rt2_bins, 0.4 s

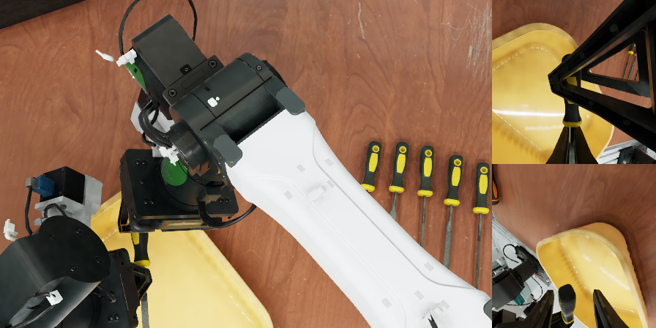R 254 123 112, -33 44 -83, 28 -80 -53, 41. L 198 118 116, 38 -39 -84, 25 -83 49, 5. Camera 144 0 756, 28 5 -96, 18 -98 0

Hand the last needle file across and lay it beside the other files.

0 128 128 127 127 128 128 139 128 128 128 128 128 128 255
